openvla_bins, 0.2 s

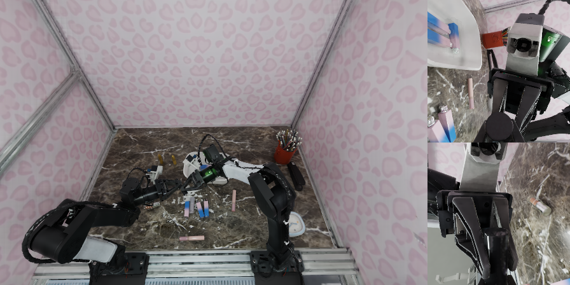R -124 193 796, -87 49 -8, 11 35 93, 19. L -150 177 805, 90 -26 35, 16 -54 -82, 19. Camera 885, 1 -64 -77

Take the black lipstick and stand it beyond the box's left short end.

128 128 128 128 128 128 102 128 128 128 128 128 128 0
